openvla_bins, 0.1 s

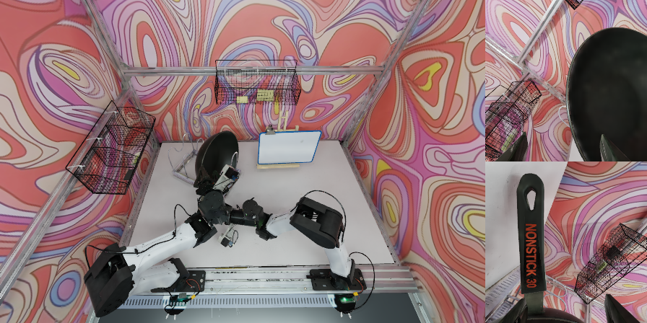R -126 215 814, -97 -7 22, -19 -24 -95, 65. L -127 39 733, -29 -76 58, 64 30 71, 60. Camera 884, 0 -63 -78

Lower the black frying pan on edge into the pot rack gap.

128 127 128 128 128 128 192 128 128 128 128 128 129 175
